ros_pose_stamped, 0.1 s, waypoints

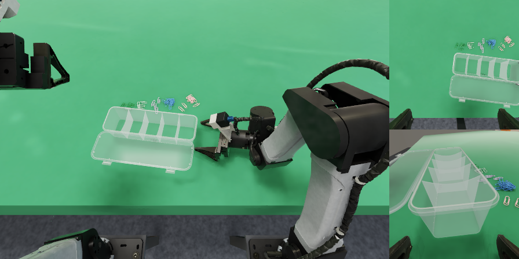R 316 -18 27, 19 96 -21, 98 -21 -4, 93. L 282 274 322, 49 -1 -87, 1 -100 2, 93. Camera 54 7 568, 46 -1 -89, 0 -100 1
right_pose: {position: {x: 0.3157, y: -0.0183, z: 0.0267}, orientation: {x: -0.612, y: -0.479, z: -0.477, w: 0.409}}
right_gripper: {position: 0.0926}
left_pose: {position: {x: 0.2818, y: 0.2736, z: 0.3222}, orientation: {x: 0.968, y: 0.005, z: 0.251, w: 0.007}}
left_gripper: {position: 0.0932}

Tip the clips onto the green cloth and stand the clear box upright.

right_pose: {position: {x: 0.3260, y: -0.0554, z: 0.0968}, orientation: {x: -0.709, y: -0.450, z: -0.450, w: 0.303}}
right_gripper: {position: 0.0932}
left_pose: {position: {x: 0.2818, y: 0.2735, z: 0.3223}, orientation: {x: 0.968, y: 0.005, z: 0.251, w: 0.007}}
